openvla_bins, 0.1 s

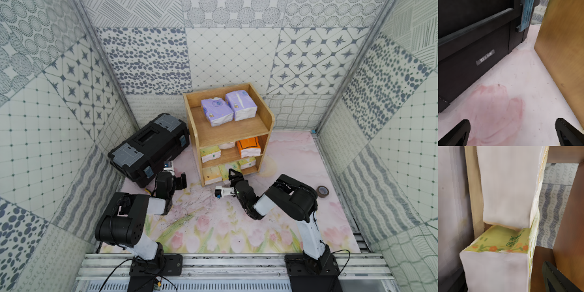R 66 157 976, -31 -50 81, -12 -82 -56, 73. L -223 147 957, 0 -36 93, 100 -7 -2, 91. Camera 900, 0 -64 -77

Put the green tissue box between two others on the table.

128 128 128 128 128 128 204 128 128 128 128 128 128 255
